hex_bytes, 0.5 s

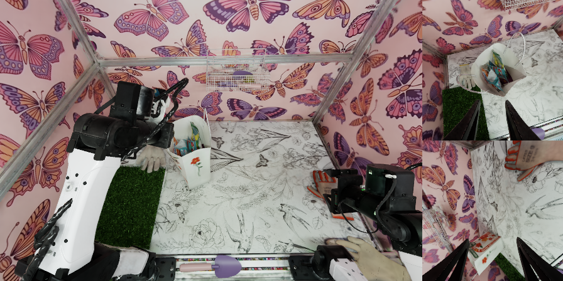R 361 524 253, -6 70 72, 5 72 -69, 78. L -145 406 366, 16 74 66, 96 2 -26, 41. Camera 798, -1 77 64, 100 1 0

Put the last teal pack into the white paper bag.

80080080080080080029A7FC7FD80780B7FF801918
